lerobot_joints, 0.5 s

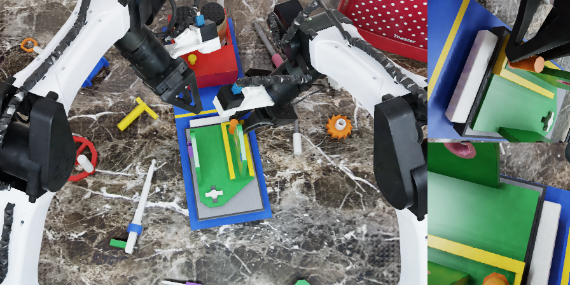R joints 22 128 97 -62 -43 -93, 344 -45 54, -28 62 -74, 91 41 -1, 27. L joints -21 138 125 -87 40 31, 364 43 98, -36 -55 -75, -63 -45 63, 40. Camera 1 -2 853, 36 1 -93, 0 -100 -1
{"right_j1.pos": 22.1, "right_j2.pos": 127.5, "right_j3.pos": 97.4, "right_j4.pos": -62.1, "right_j5.pos": -42.5, "right_j6.pos": -93.3, "right_grip.pos": 28, "left_j1.pos": -21.3, "left_j2.pos": 138.2, "left_j3.pos": 125.3, "left_j4.pos": -86.6, "left_j5.pos": 39.7, "left_j6.pos": 31.4, "left_grip.pos": 43}

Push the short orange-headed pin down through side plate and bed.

{"right_j1.pos": 21.2, "right_j2.pos": 126.8, "right_j3.pos": 99.8, "right_j4.pos": -67.1, "right_j5.pos": -44.1, "right_j6.pos": -95.5, "right_grip.pos": 28, "left_j1.pos": -16.8, "left_j2.pos": 130.3, "left_j3.pos": 121.8, "left_j4.pos": -76.0, "left_j5.pos": 0.4, "left_j6.pos": 21.3, "left_grip.pos": 44}
